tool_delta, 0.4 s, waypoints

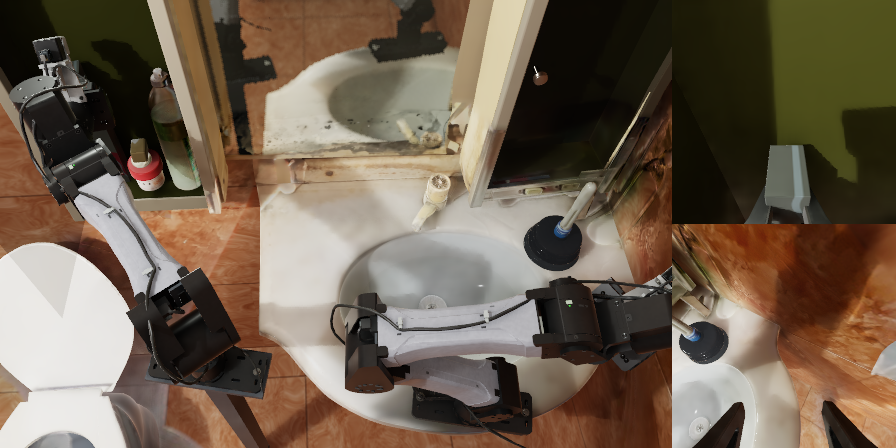R 419 800 309, 62 67 40, 54 0 -84, 58. L -398 688 647, -23 25 94, 97 2 23, 16. Camera 1051, 0 87 50, 100 0 0

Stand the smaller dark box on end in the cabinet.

R500500500500500500499 L484496512502502501493
